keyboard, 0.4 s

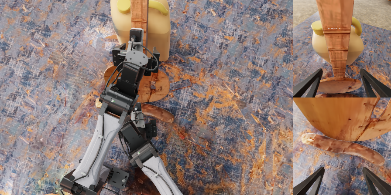R -38 1040 44, -7 87 49, 100 3 8, 92. L -24 813 266, 14 59 80, 99 -5 -14, 92. Camera 1137, 0 99 13, 100 0 0

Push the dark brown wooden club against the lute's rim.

R> a17 f34 w1 i1 e1 x1 L> d4 f19 w25
